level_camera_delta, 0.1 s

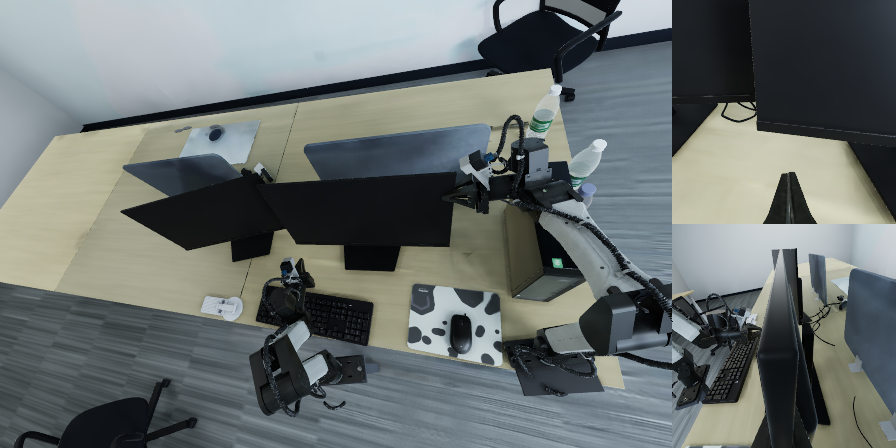R 94 638 379, -98 15 11, 14 18 97, 9. L -393 845 322, -1 19 98, 100 -1 1, 0. Camera 973, -26 85 46, 95 30 0

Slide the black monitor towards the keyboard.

R503508495510495501491 L500500500500500500500
